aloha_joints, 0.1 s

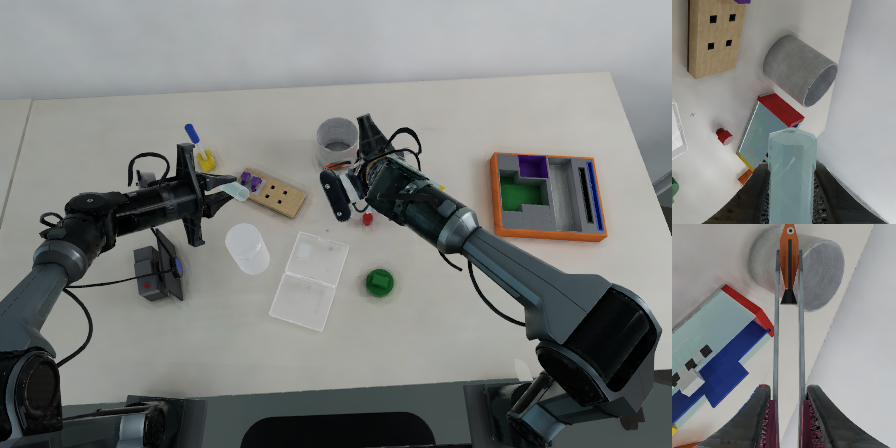R joints 41 100 -79 -36 48 -49, 394 -84 218, 65 1 -76, 72 32 62, 20. L joints 8 92 -50 -76 45 -12, 367 166 195, 50 -66 -56, 69 -9 72, 22. Camera 10 -5 860, 39 -1 -92, -5 -100 -1
[0.148, 1.613, -0.871, -1.326, 0.793, -0.212, 0.23, 0.717, 1.746, -1.377, -0.623, 0.831, -0.856, 0.20]

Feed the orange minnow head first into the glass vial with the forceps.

[0.062, 1.718, -1.016, -1.220, 0.779, -0.496, 0.00, 0.738, 1.691, -1.331, -0.770, 0.827, -0.879, 0.16]
